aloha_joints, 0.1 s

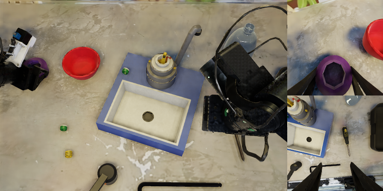R joints 37 75 69 -68 13 41, 236 -168 173, 34 -3 -94, -9 -100 0, 65. L joints 10 112 59 1 24 29, 459 315 23, 62 -32 -72, -47 -88 -1, 74. Camera 4 0 696, 48 0 -88, 0 -100 0
[0.172, 1.954, 1.034, 0.022, 0.423, 0.500, 0.78, 0.648, 1.308, 1.198, -1.180, 0.233, 0.712, 0.69]

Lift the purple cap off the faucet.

[0.172, 1.969, 1.032, 0.043, 0.465, 0.514, 0.35, 0.648, 1.308, 1.198, -1.180, 0.233, 0.712, 0.70]
